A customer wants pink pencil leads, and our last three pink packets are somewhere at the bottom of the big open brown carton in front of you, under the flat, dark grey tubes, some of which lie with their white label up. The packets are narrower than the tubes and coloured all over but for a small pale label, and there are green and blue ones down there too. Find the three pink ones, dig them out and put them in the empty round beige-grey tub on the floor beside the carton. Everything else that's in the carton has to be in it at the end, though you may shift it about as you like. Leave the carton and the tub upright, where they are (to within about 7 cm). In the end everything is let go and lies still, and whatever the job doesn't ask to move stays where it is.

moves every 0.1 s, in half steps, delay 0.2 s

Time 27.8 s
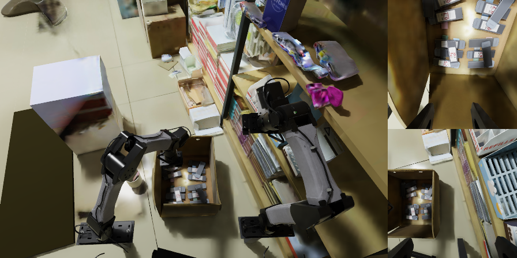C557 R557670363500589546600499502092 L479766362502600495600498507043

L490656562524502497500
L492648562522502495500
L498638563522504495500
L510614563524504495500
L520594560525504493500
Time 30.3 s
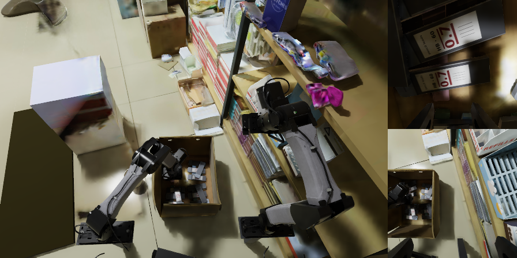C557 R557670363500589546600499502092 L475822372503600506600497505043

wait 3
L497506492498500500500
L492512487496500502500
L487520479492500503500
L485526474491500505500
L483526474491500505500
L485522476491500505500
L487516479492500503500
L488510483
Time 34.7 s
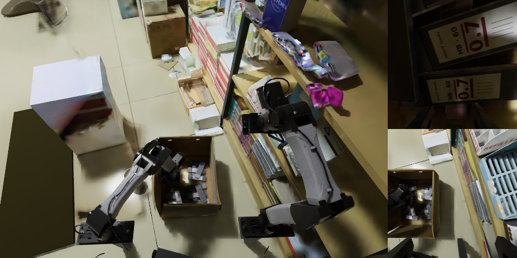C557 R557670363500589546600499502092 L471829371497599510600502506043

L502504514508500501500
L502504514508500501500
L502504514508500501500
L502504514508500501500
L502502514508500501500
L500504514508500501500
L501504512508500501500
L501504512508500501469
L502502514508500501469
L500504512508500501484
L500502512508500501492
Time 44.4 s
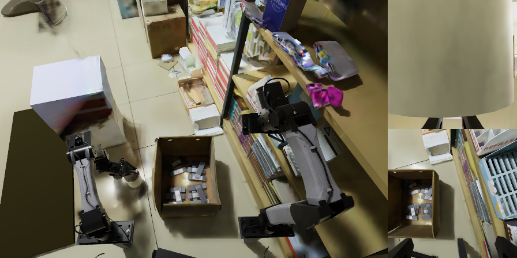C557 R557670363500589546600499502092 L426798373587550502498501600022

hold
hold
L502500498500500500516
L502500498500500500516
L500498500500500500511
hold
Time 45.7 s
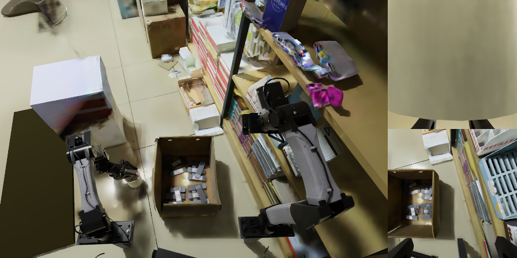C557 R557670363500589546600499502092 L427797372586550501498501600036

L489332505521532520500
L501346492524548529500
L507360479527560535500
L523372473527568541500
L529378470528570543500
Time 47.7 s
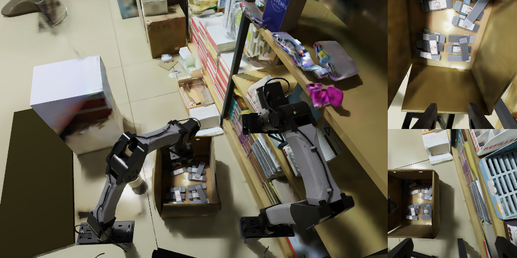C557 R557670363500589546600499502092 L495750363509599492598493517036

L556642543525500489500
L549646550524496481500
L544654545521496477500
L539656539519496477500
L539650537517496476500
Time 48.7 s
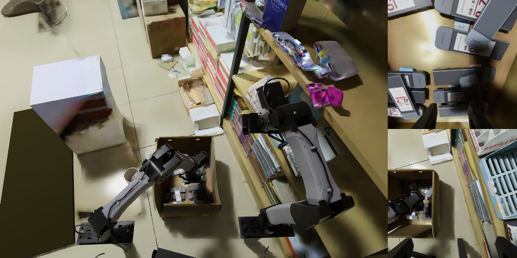C557 R557670363500589546600499502092 L502811362508600500599492509036

L534528532510496487500
L528516527509496489500
L528512527509496489500
L525504525509496489500
L525500525509496489500
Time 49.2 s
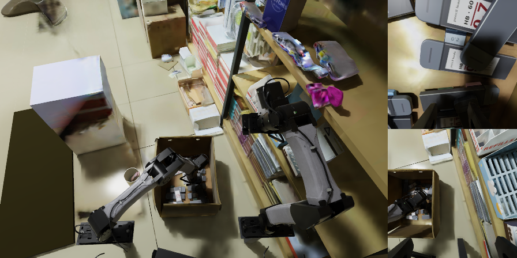C557 R557670363500589546600499502092 L504820364511599502599489509036

L525494525507496489500
L523494523507496491500
L523494523507496491500
L523494521507496491500
L519496520505496491500
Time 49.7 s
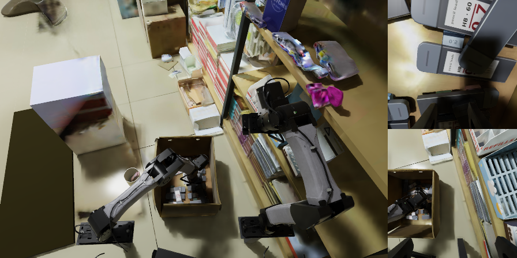C557 R557670363500589546600499502092 L505821364512599503599488509036

L512498513503498494500
L507498507
hold
hold
hold
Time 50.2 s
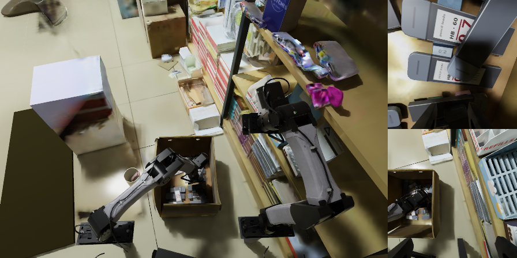C557 R557670363500589546600499502092 L507821367516599506598484510036

hold
L508506499496502500500
L514510500494502501500
L520516500488502501507
L515518490483502506507
L501522480483502508500
L488524471483502510500
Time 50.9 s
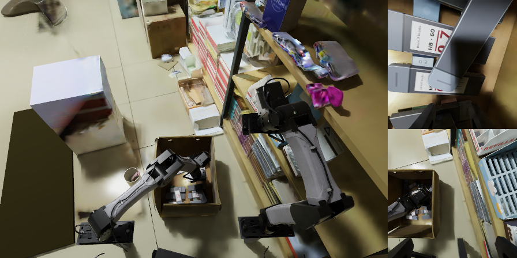C557 R557670363500589546600499502092 L514822371520598506597479510042

L478524467485502512500
L482522472489500509500
L485514476491500509500
L483514476491502507500
L483514476493502507500
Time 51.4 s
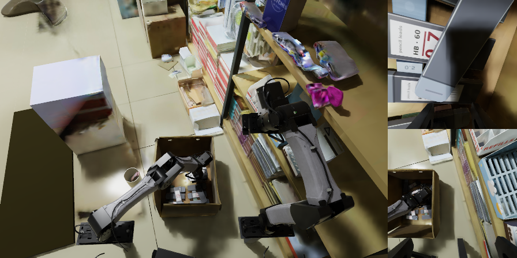C557 R557670363500589546600499502092 L515825370519598502598481511042

L483514476493502507500
L483514476493502507500
L483514476493502507500
L483514476493502507500
L483514478493502507500
L481514480493500507500
L481512480493500507500
L482512482493500507500
L482512484495500507500
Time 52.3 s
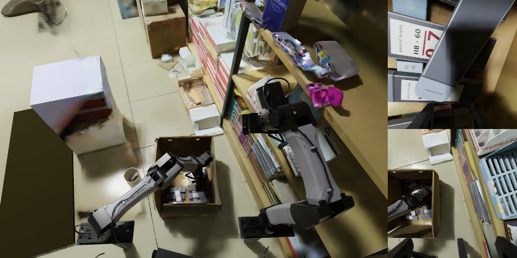C557 R557670363500589546600499502092 L514825370519598501598481511042

L485512490497500506500
L500496504
L501494508
L501494508
L503494508
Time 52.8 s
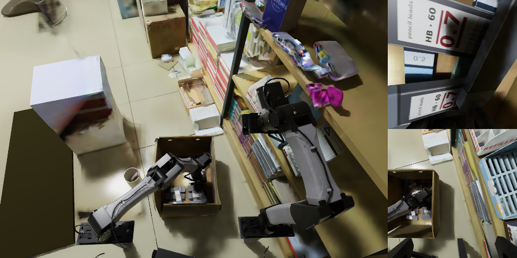C557 R557670363500589546600499502092 L512827367517599497598484512042

L503494508
L503494508
L503494506
L503494506
L503494506
L503494506
L503494508
L503494506
L503496506
L505496507
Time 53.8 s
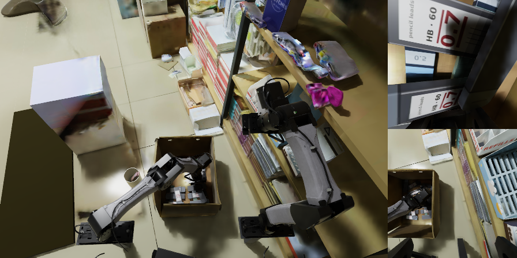C557 R557670363500589546600499502092 L512827366516599497598485512042

L505496505
L506496499498500496500
L509494491493500493500
L512494480487500492500
L512492470481500490500
L513492460474500489500
L515490456472498487500
L520492463474498487500
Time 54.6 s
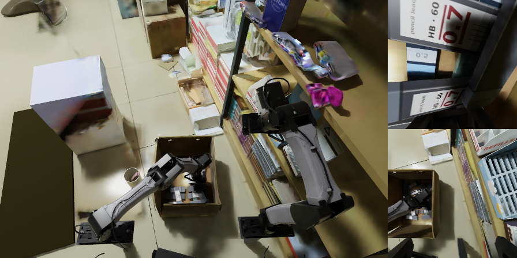C557 R557670363500589546600499502092 L511827365515599495598486512042

L520494469476500489500
L519496475479500491500
L518500482483500492500
L516500482485500492500
L516500484487500492500
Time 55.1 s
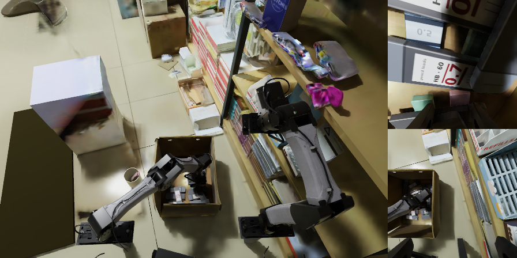C557 R557670363500589546600499502092 L511826361514598486598488513042

L516500486489500489500
L519500488491500489500
L519500490490500487500
L517498492493500489500
L515498494495500491500
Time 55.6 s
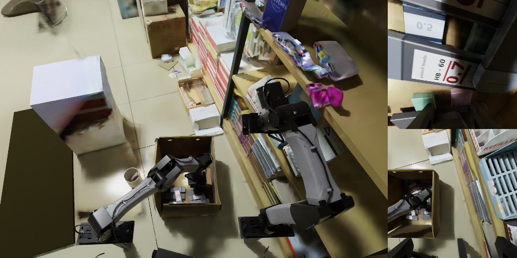C557 R557670363500589546600499502092 L511827360513598483598489514042

L512498497497500494500
L508500501
L504500503
L505498505
L503498506
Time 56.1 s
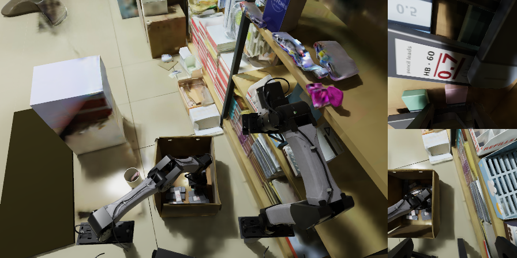C557 R557670363500589546600499502092 L513827358517596479598486514042

L503498506
L503498506
L503498506
L503498506
L502498504
L502498504
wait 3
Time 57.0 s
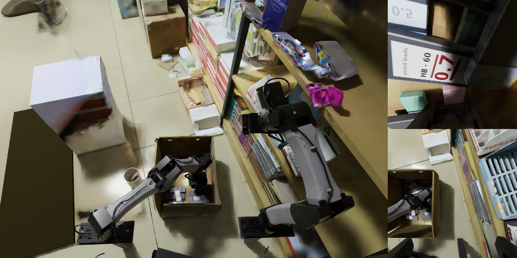C557 R557670363500589546600499502092 L513827359517596480598485514042

L500504504502500500500
L501508506504500498500
L501512506
L500516504506498497500
L496516500
L492516497
L492510497
L492510497
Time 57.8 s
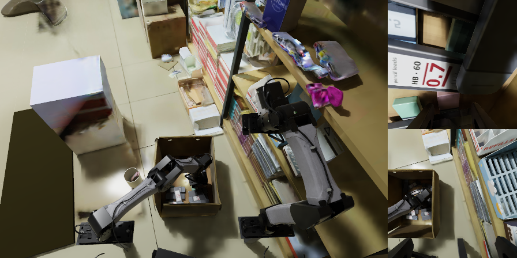C557 R557670363500589546600499502092 L514827360520596482597482514042

L492508497
L492508499
L492508497
L494506497
L493506495
L494504499
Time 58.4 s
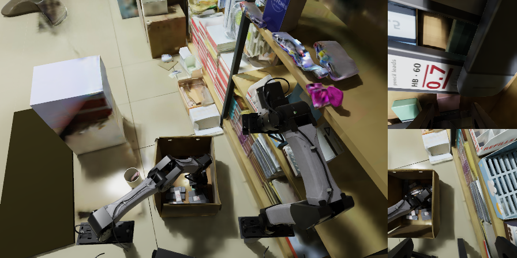C557 R557670363500589546600499502092 L514828360520596482597482514042

L496504500
L496504500
L498504498
L498504498
L498502498
L496504500
L496502500
L496502500
L498502498
L498502498
hold
L496502500
L496502500
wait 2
L496506500500502502485
L494508501502502504485
L498506502502502502491
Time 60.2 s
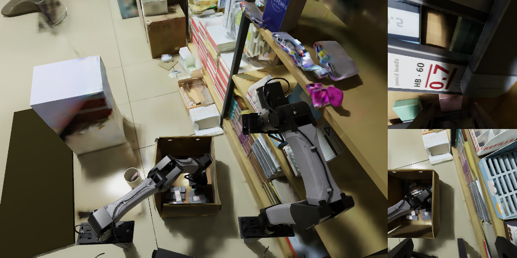C557 R557670363500589546600499502092 L513828359519597482598483514036

L506504503
L504504503
L506504503
L504504503
L504504503
L505504505
L504504503
L504504503502500498485
L506504503502500498485
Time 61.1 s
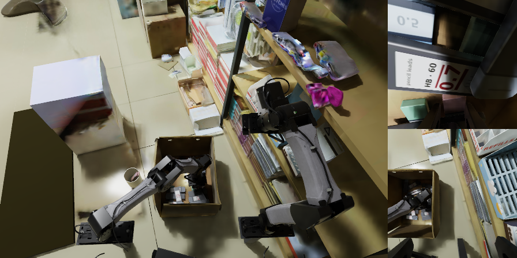C557 R557670363500589546600499502092 L512829359517597483598485514028

L508504503500500496490
L509504505501502496490
L508502503501502496490
L506502501
L506502503
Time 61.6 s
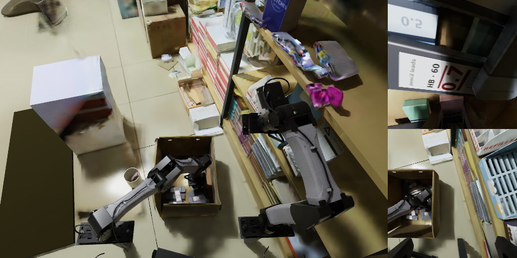C557 R557670363500589546600499502092 L512829359516597482598486515023

L506504501
L506504501
L506502501
L506502501
L506504501
L506504501
L518468518507502489490
L534432532514504482490
L526420531518504482490
L528408531522506481490
L535396538534504482490
L546386547546502482490
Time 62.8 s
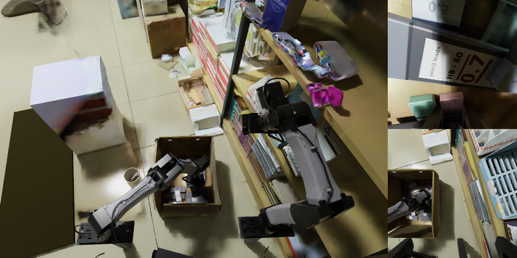C557 R557670363500589546600499502092 L508828357516597484598487514023

L549384552555500487490
L555388550559498489490
L552394546561494490490
L542398543562492492490
L536392546562490494490
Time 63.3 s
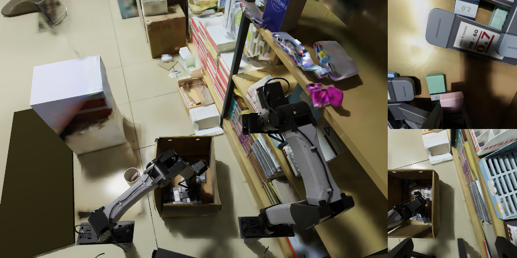C557 R557670363500589546600499502092 L503819356510599508599489509023

L532384546564490496490
L531352551558498495490
L531324553552508494490
L533294556541518491490
L535280558533528490490
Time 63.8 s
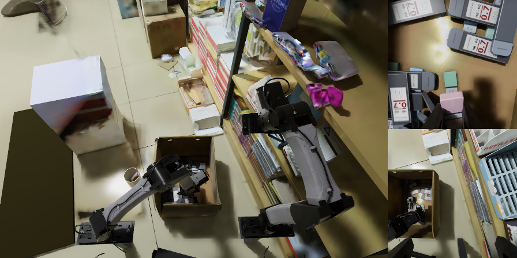C557 R557670363500589546600499502092 L498809356502594534600495508023

L531280551525536493490
L517288538520540500490
L498300532515540504490
L483308526511540509490
L462318521511546509490
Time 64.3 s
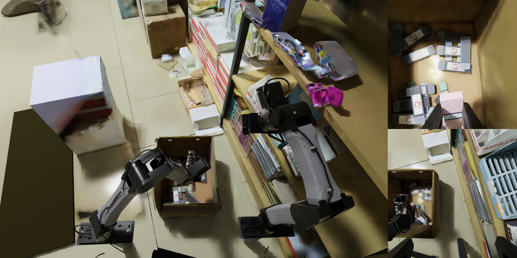C557 R557670363500589546600499502092 L501770364512586549599493488023

L445324515511552507490
L413352511512562502490
L395372513514568496490
L379408513515574490490
L383426519520578481490
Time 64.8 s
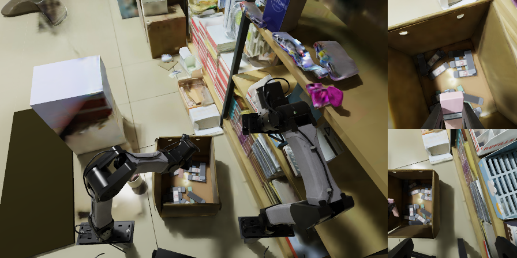C557 R557670363500589546600499502092 L488745369518584551594500467023

L394438519525582475490
L404438520531586470490
L410438521534590468490
L412440519536592465490
L409450513536594465490
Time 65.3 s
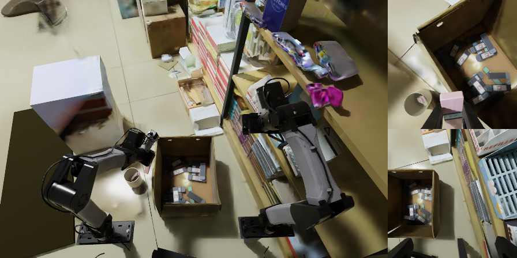C557 R557670363500589546600499502092 L449742373537583542579496439022

L408462509534596466490
L440506503535588459490
L471544492537580455490
L511572478533564454490
L531572486531548456490
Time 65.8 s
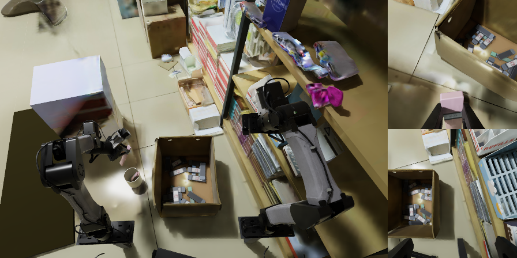C557 R557670363500589546600499502092 L423749378563572529547494412022

L531544504532530464490
L521524522533518470490
L510500533531508476490
L507486537530504480490
L504470536526502483490
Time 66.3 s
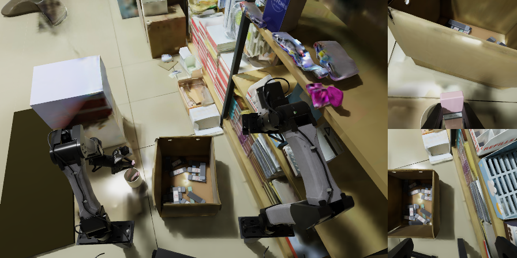C557 R557670363500589546600499502092 L427770371577562515527490404022

L506462533522500483490
L506458532518500482490
L507458527516498482490
L507458525516498482490
L507458523514498482490
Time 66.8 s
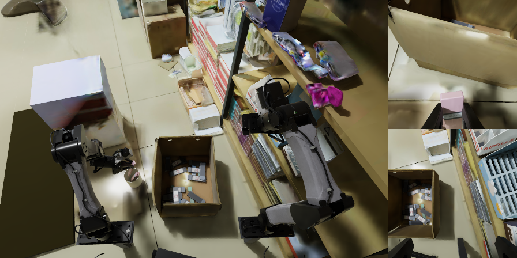C557 R557670363500589546600499502092 L427772373577561517525495403022

L507460521512498482490
L506464517510500487490
L508470513507500489490
L507478505503500492490
L502484504
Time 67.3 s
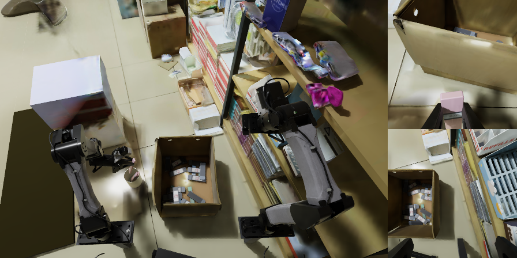C557 R557670363500589546600499502092 L428769376580556520526498403022

L500488502
L500492500
L500494500
L498496500
hold
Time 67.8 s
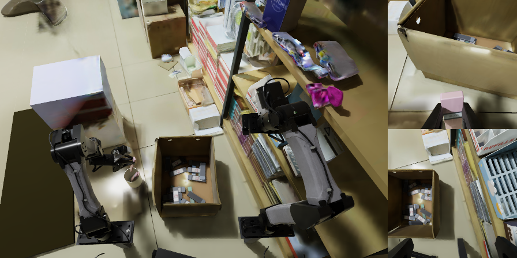C557 R557670363500589546600499502092 L428767376582553521526499403022

hold
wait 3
L496518500
L494532501
L490566499
L487600494
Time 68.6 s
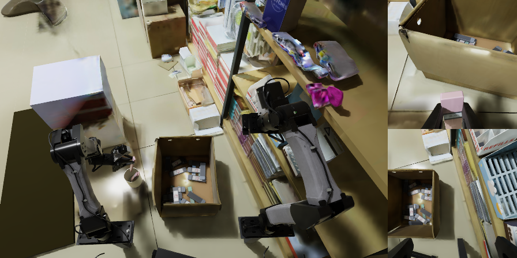C557 R557670363500589546600499502092 L428767377582553522526499403022

L486620486
L486616484
L485604490
L483602492504502503490
L486600488504502503490
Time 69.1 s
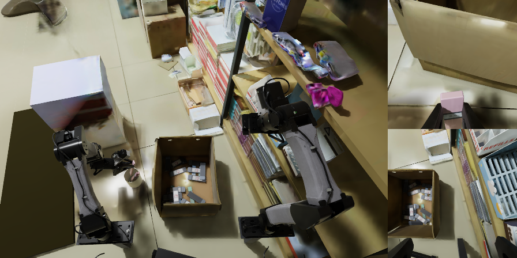C557 R557670363500589546600499502092 L424782377583552521527497404022

L490596481
L495580478
L498566480
L502548482
L504540481
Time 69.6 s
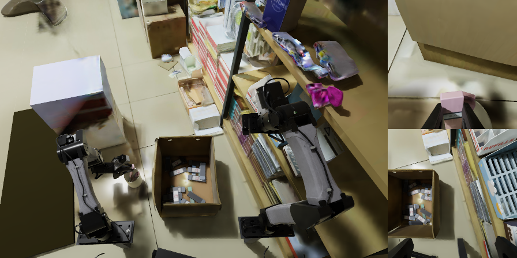C557 R557670363500589546600499502092 L421794377582552523527499404022

L505536479
L505536479
L505536479
L506532481
L502520488
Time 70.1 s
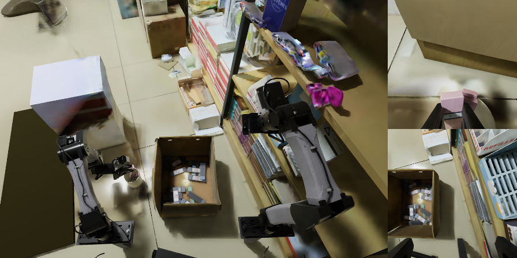C557 R557670363500589546600499502092 L421795377582552523527500404022

L500510496
hold
hold
hold
hold
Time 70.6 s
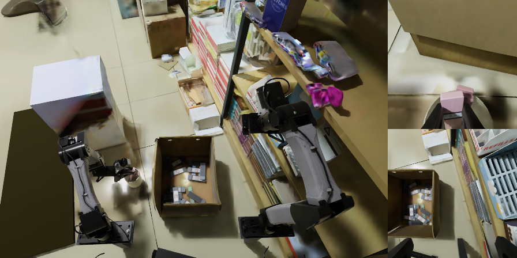C557 R557670363500589546600499502092 L422798375582553522526500403022

hold
L502500498498500500515
L502500498498500500515
L502500498498500500511
hold
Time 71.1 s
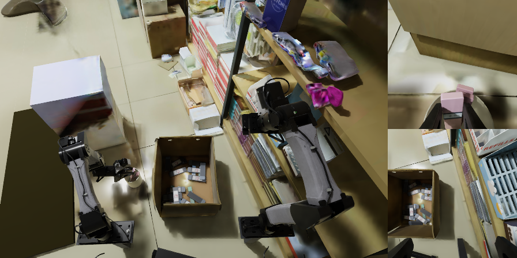C557 R557670363500589546600499502092 L422799375582553522526500403035

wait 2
L494470513504500501500
L487442528509500505500
L483406524508500503500
L479372525508500503500
L482346518499488508507
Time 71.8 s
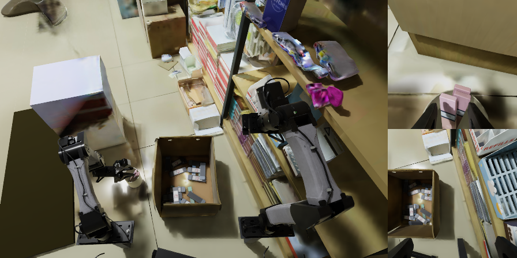C557 R557670363500589546600499502092 L421796375581554522526500403035

L486338504487478512507
L494348499472460518513
L495362511465448523510
L500376512461440525515
L500382518459436527510
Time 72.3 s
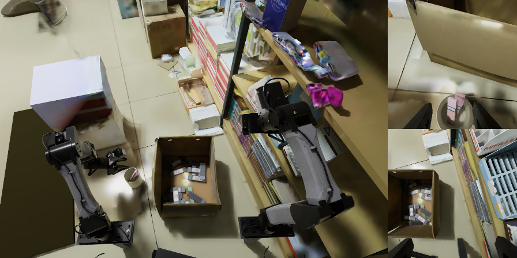C557 R557670363500589546600499502092 L419770375574561527536497407049

L498402516461438527512
L493420509461442523507
L493454495462452517506
L494476487465464510500
L493482495479476509500
